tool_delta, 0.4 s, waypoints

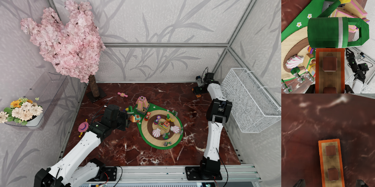R 493 840 733, 0 87 50, 98 -10 17, 62. L -59 694 392, 55 60 58, 4 -71 71, 31. Camera 882, 0 77 64, 100 0 0

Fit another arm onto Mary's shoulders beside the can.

R502500513499501500499 L500500500500500500469
